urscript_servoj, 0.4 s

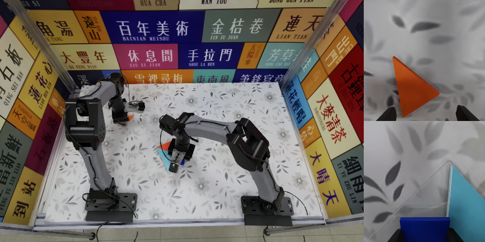R joints 57 124 93 -62 -13 -107, 184 42 25, -22 8 -97, 29 96 1, 47. L joints 1 116 85 -58 1 77, 377 319 39, 1 0 -100, -97 -24 -1, 64. Camera -141 35 906, 51 0 -86, 2 -100 1
servoj([0.9876, 2.1609, 1.6185, -1.0737, -0.2213, -1.8711]) # right
rq_move(124) # right
servoj([0.0144, 2.0186, 1.4762, -1.0076, 0.0110, 1.3435]) # left
rq_move(76) # left

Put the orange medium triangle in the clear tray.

servoj([0.9875, 2.1539, 1.6066, -1.0587, -0.2219, -1.8711]) # right
rq_move(82) # right
servoj([0.0157, 2.0542, 1.5102, -1.0054, 0.0110, 1.3532]) # left
rq_move(77) # left
